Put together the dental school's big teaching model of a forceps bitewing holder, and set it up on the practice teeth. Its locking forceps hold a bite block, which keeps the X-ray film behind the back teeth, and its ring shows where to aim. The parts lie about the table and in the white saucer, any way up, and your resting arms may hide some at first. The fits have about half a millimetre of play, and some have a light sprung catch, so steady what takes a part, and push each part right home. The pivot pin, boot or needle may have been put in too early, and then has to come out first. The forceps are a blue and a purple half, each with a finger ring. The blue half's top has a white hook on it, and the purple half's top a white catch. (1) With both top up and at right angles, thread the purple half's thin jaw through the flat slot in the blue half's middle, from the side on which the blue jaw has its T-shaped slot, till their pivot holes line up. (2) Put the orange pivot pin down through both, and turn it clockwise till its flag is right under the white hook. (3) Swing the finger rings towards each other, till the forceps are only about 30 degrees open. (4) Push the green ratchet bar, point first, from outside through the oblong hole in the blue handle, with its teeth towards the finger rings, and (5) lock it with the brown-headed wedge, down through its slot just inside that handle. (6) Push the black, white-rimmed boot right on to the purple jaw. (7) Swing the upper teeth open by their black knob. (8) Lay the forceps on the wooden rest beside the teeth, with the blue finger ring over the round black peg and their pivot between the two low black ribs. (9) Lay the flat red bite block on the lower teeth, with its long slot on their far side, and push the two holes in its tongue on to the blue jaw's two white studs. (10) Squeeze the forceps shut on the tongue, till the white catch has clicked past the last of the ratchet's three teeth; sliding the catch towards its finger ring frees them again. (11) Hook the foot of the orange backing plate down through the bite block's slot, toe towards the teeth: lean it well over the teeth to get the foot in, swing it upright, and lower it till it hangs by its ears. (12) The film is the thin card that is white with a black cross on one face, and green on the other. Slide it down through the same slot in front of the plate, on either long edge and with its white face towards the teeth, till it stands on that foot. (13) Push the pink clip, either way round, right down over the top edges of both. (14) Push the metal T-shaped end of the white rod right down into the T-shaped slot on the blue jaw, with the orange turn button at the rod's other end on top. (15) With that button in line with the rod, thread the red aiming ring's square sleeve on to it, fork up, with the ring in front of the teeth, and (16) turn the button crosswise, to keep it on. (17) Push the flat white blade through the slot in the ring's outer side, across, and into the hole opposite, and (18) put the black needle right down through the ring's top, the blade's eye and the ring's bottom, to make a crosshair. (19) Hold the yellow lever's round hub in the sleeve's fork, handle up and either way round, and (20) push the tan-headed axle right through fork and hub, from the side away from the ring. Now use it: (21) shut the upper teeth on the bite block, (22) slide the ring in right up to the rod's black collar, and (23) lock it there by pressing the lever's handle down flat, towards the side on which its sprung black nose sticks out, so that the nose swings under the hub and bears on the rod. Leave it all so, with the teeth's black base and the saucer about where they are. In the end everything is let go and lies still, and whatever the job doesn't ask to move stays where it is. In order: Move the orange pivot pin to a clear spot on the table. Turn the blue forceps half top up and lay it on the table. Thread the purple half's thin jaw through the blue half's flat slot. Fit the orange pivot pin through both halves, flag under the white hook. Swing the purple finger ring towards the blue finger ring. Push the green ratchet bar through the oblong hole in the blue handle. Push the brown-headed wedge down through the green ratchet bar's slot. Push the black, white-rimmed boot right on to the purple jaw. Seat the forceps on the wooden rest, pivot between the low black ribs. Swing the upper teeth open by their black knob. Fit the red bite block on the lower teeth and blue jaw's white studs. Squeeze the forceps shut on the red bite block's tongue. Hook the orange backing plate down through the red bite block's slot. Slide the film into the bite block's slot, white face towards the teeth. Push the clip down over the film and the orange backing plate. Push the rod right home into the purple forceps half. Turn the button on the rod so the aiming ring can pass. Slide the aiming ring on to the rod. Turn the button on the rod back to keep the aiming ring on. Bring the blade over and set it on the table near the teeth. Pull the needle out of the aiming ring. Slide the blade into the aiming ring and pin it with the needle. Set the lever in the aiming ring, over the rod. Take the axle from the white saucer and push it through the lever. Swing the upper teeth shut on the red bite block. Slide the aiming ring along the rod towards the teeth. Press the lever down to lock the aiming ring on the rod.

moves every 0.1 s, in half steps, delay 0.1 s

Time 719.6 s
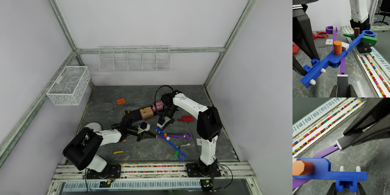C551 R525683336463574444422508562026 L508684325596521483483501402015

R489498502 L520498491
R486498503501502506490 L516498494
R485498505503502507490 L513498494
R485498505503502507490 L513498494
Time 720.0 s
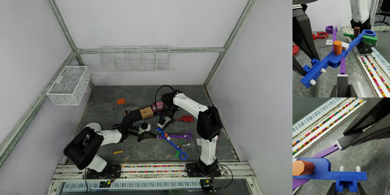C551 R526683336464575444422508561026 L508684325596521484483501401015

R483498504503502507490 L513498494
R483498504503502507490 L513498494
R483498504501502506490 L513498494
R483498504501502506490 L513498494
R483498504503502507490 L512498493
R483498504502502508490 L512498493
R483498504500502507490 L512498493
R483498504501502506490 L512498493
R483496504500502507490 L512496493
R483496504500502507490 L512496493
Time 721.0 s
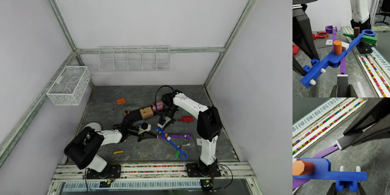C551 R526683336464575444421508561026 L509684325596521484483501401015

R483496504502502508490 L516498494502506497490
R482496505502502508490 L520498494502508494490
R482496505502504508490 L519498493502506494490
R481494504499504509490 L516496494500506496490
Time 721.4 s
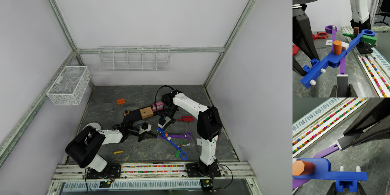C551 R527683336466576444421509561026 L510685325597520483482501402015

R477494502499504509490 L513494491500506496490
R476492504501504510490 L513494491502506497490
R476494504501504510490 L513494491502506497490
R476494504500504512490 L512492493502504497490
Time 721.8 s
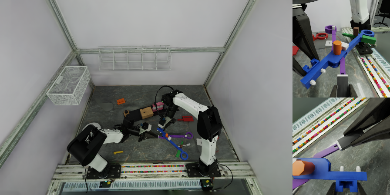C551 R527683336466576444421509561026 L510685325597519483482501402015

R476492504500504512490 L513492491502504497490
R475492503500504512490 L513492491502504497490
R475494503501504510490 L512494493502504497490
R475494503501504510490 L512494493504504498490
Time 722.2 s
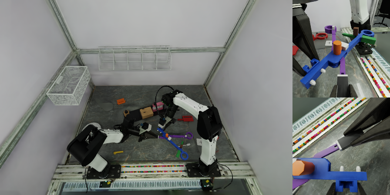C551 R527683336466576444421509560026 L510685325597519483482500402015

R476494504500504512490 L512494493504504498490
R475494505500504512490 L512494493504504498490
R473494504501504510490 L512494493504504498490
R473494504501504510490 L504496493504506498490
R473494504501504510490 L497498493502506497490
R475494505500504512490 L493498493501506498490
R475494505501504510490 L489498495
R476494504499504509490 L485498497501504498490
R480492501499504509490 L484496499
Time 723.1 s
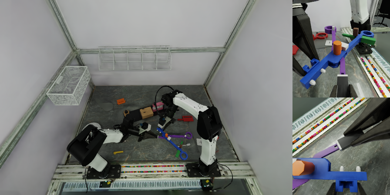C551 R526683336465576445421507561026 L509685325597519482482500402015

R486492500497504508490 L489494498
R497492498 L492494497
R508494495 L494496494
R509494497 L495496497
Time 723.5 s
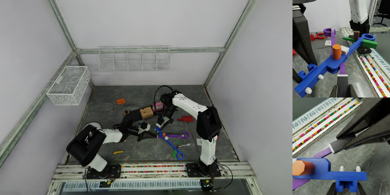C551 R523683337461574446422504562026 L508685325597519482481501402015

R509494497 L495498497
R509496497 L496498495
R509496497 L498500496
R509498497 L497500498
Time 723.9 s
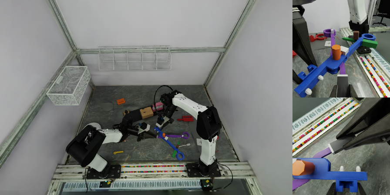C551 R522683336460573445422505563026 L508684325596518481480502402015

R509498497
R508500495 L497504498
R508500495 L497504498
R508500495 L498504499
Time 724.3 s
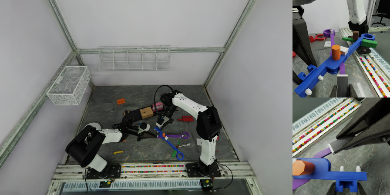C551 R522682336460573445422505563026 L508684325596518480480502402015

R508500495 L498504499
R508502495 L498504499
R508502495 L498504499
R507502497 L498504499
R507502497 L498504499
R507502497 L498504499
R507502497 L504506498500498504490
R507502497 L510506495499498509490
R507502497 L513506494499498509490
R507502497 L515500495502498508490
R506502499 L517494496504500505490
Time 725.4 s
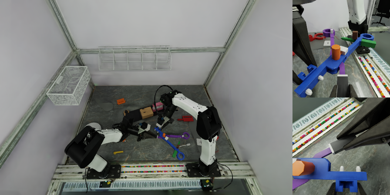C551 R523682336461573444421504561026 L509684325596520480480500402015

R504502500 L514494497505500503490
L513496499506500502490
R501502503 L510496499507498500490
R500502504 L509496501507498500490
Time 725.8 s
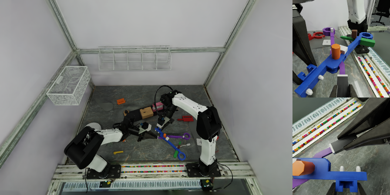C551 R523682335462573444420504560026 L509683324596521480479499402015

R500502504 L509496501507498500490
R500502504 L509496501507498500490
R498500503 L509496501507498500490
R497500505 L506496502
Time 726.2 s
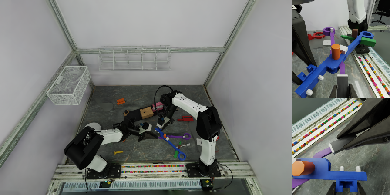C551 R524682335463574444421506561026 L510683324596522480480501402015

R495500504 L505496503
R494500506 L503498502
R492500505 L503498502
R492500505 L503498502
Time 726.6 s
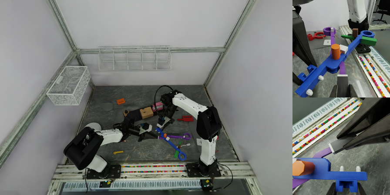C551 R524683335463574444421507561026 L510683324596522481480502402015

R493500503 L502498501
R493500503 L502496501
R493500503 L502496501
R493500503
R493500503
R494500506
R494500506
R494500506
R495500504
R495500504
R495500504
R495500504
R495500504
R496500502 L507496497
R496500502 L514496497
R496500502 L519496496
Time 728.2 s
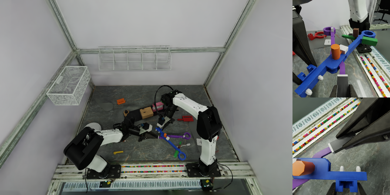C551 R525683336462574444422507562026 L510683324596523482481502402015

R494500501 L520496494500504500490
R492500502 L521496490
R488500504 L517498492
R488500504 L516496494
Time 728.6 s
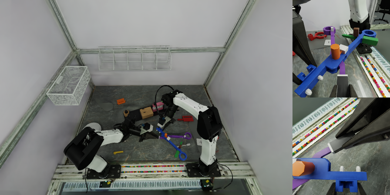C551 R526682336463574444422508562026 L511683324596523482481502402015

R485500505503500507490 L513496494
R485500505503500507490 L513496494
R484500506503500507490 L513496494
R484500506503500507490 L513496494
R484500506503500507490 L513496494
R484500506503500507490 L513496494
R484500506503500507490 L513496494
R484500506503500507490 L513496494
R484500506503500507490 L513496494
R484500506503500507490 L513496494
R484500506503500507490 L513496494499506497490
R484500506503500507490 L513496494499506497514
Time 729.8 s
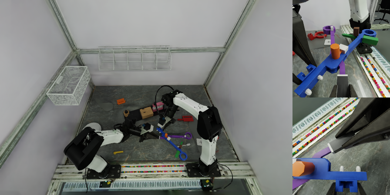C551 R526683336464574444422509562026 L512683324596523482481502402015

R484500506503500507490 L512496496499506497508
R485500505503500507490 L510494495501506498505
R503500492500494500490 L498500506
R515500488497492493490 L492506505
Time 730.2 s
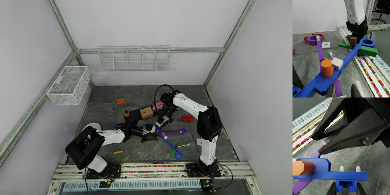C551 R522682338457573447424502565026 L515682322595522479478503402022

R518500487497492493490 L492506505
R516500486497492493490 L492506505
R516504486495494492490 L487506501
R513506491497496493490 L482506495496502502500
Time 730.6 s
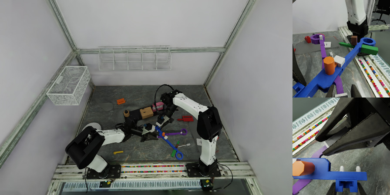C551 R522682337458573446423503563026 L514682323595522480478502402022

R510506495499498494490 L478504498
R508506498 L476500497
R504506500 L474496495
R503504499 L475492494
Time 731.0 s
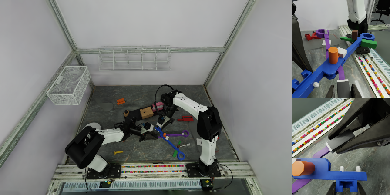C551 R523682336461574445422504562026 L511683324595523479479500402022

R502504501 L477490495
L481492493
L482492495503502499500
L484488499
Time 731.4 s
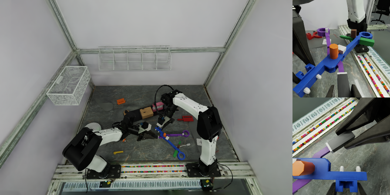C551 R524682336461574445422505562026 L508683324595523479478500402022

L487488499
L493488496
L496488495
L498488496
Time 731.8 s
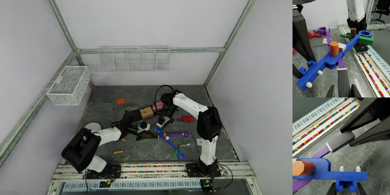C551 R524682336461574445422505562026 L507683325595523479478500402022

L498488496
L499488497
L499490497
L500494500
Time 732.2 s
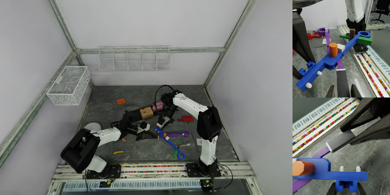C551 R524682336461574445422505562026 L507681324595523479478501402022

hold
hold
hold
hold
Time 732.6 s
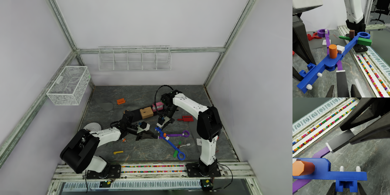C551 R524682336461574445422505562026 L507681324595523479478502403022

R492500512500512500490 L498494496496498502500
R486498522500522500490 L496488495491498506500
R481498530502532501490 L493482493487496509500
R476492537502538504490 L493482493484496511500
R476484544503544507490 L483468494482486517500
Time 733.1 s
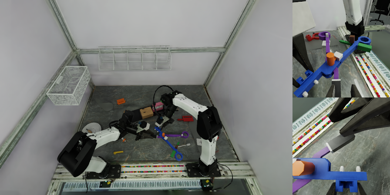C551 R523685338458574448429510570026 L506677323595523478478500403022

R478474550506548509490 L473454497483478522500
R477464554510552511490 L453456496484466528500
R476460556509556513490 L439476492481460533500
R473460557510556514490 L430506486475456539500
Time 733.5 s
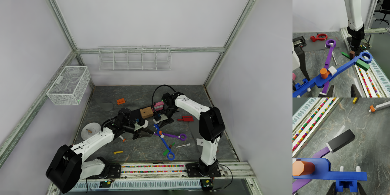C551 R523686344449575459448511585026 L500665321595529489489498401022

R475462558510556514490 L430520486472454539500
R473462557510554514490 L429524488474454540500
R475460558511552512490 L428524490475452539500
R476460556513546513490 L438526493478460534500
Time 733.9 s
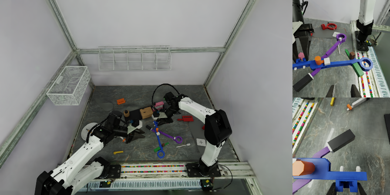C551 R522686348440575472472513595026 L489663317591542505510491401022

R478462557516540512490 L448528495480466528500
R479462555517536511490 L456526498482470524500
R479462555518536509490 L461520498486472522500
R480458556520536510490 L473516502489480517500
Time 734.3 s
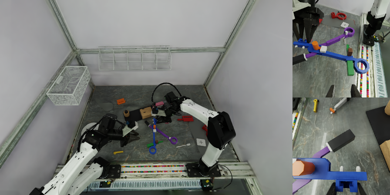C551 R521686352437576483491514599026 L482663314585551514524487404022

R481456559520536510490 L482512505492486512500
R478452560521536511490 L489514510495490508500
R477452561523536512490 L494512510496492507500
R477454559521542511490 L494510510496492507500
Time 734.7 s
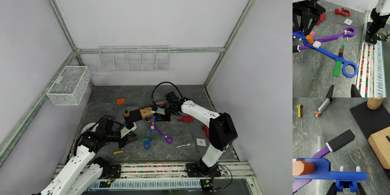C551 R521687356437577494508514599026 L481663313583553517527487405022

R476450563523546512490 L496510509497494505500
R475448569523552512490 L497508508497494505500
R475444576525556513490 L498504506
R474442581526558515490
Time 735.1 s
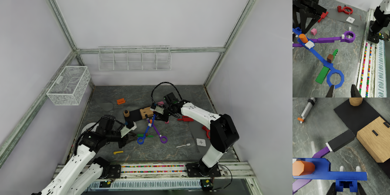C551 R521688359440579508531514594026 L480664314581556518531486406022

R476440582527560513490
R476438582527560513490
R475436584529560514490
R477438585528562516490
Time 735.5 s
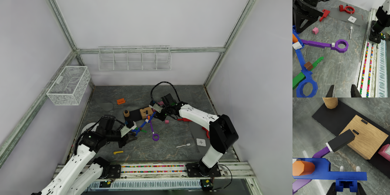C551 R520689364447582524555511583026 L480664314580556519532487406022

R477438588528562516490
R473442590528562516490
R469442592529562514490
R469438589531554515490
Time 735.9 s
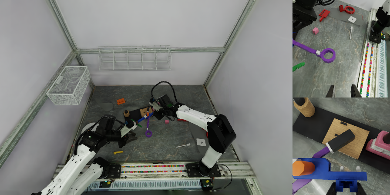C551 R520691368459583538575507565026 L480664314580556519532487406022

R473434583531548518490
R476432578531542518490
R476434575531540518490
R461436579533538519490
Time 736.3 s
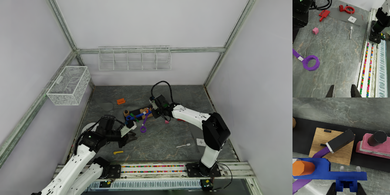C551 R519691372469583546587505550026 L480664314580556519532487406022

R448440581532536521490
R451460573530528519490
R460472562530522519490
R470476554529516518490
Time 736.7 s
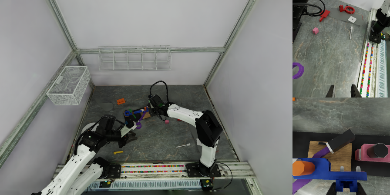C551 R516695376476582551592503539026 L480664314580556519532487406022

R472462551530512519490
R471464548530508517490
R473470547530508517490
R473474547528508516490
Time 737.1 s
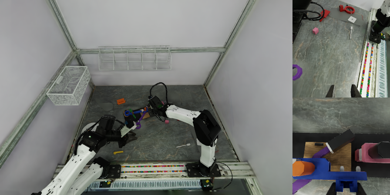C551 R516697376475582552593504537026 L480664314580556519532487406022

R475478546528508516490
R475476546526506515490
R476480544526506512490
R479484541524506511490
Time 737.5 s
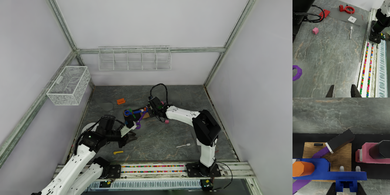C551 R515698376474581553593505537026 L480664314580556519532487406022

R480488539522506510490
R481484538522506510490
R482480539523506508490
R482474539523506508490
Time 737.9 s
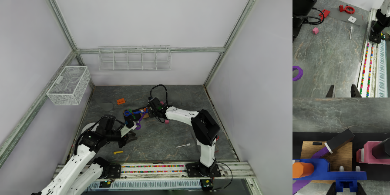C551 R515701376474581553593505537026 L480664314580556519532487406022

R481468540523506508490
R479458541524506511490
R479458541524506511490
R480460539524506511490
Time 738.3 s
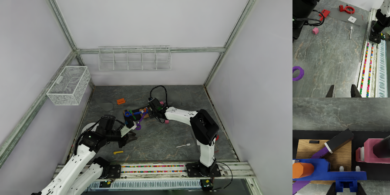C551 R516702376476581553593504536026 L480664314580556519532487406022

R480460539523506512490
R481462538520504513490
R480464535517504514490
R481466530515504514490
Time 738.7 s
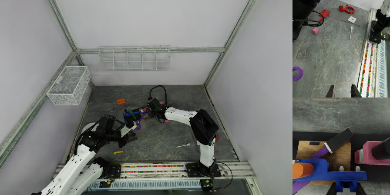C551 R515701378477579557593502536026 L480664314580556519532487406022

R481466526515504514490
R482468521513502513490
R481468519510502514490
R481472514509500513490
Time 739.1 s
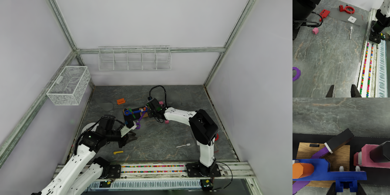C551 R514700379477577559593501536026 L480664314581556519532487406022

R484474511506500513490
R485478509505500510490
R487480506503500509490
R495490497
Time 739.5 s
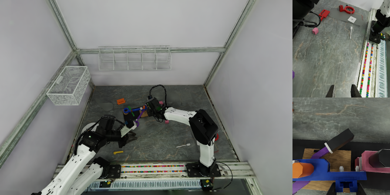C551 R512698381474573563594506533026 L480664314581556519532487406022

R499498494499494497490
R499498494498492496490
R499498494498492496490
R500498493498494496490
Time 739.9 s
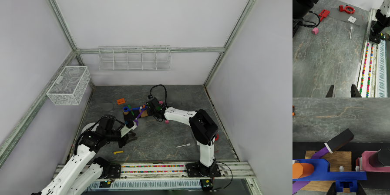C551 R512698381474573563594506533026 L480664314581556519532487406022

R500498496499494497490
R511508490496498495490
R519524481490500489490
R523530479489500488490
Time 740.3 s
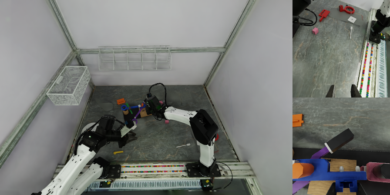C551 R510694383469570565593508536026 L480664314581556519532487406022

R522528481489502491490
R520524484491502492490
R515520488493502493490
R510512492
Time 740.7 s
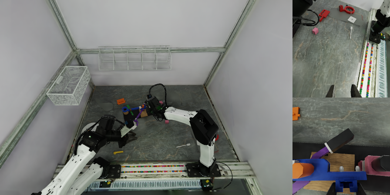C551 R512697381472573562593505536026 L480664314581556519532487406022

R507506497
R503502499
hold
hold
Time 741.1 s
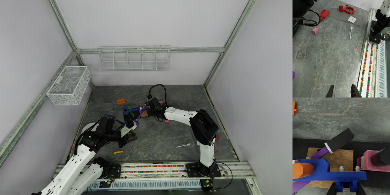C551 R512697380473574561593505536026 L480664314581556519532487406022

hold
R502506504497508498490
R504512505492512495490
R502512504492510495490
R491510511495508497490
R488518511495506497490
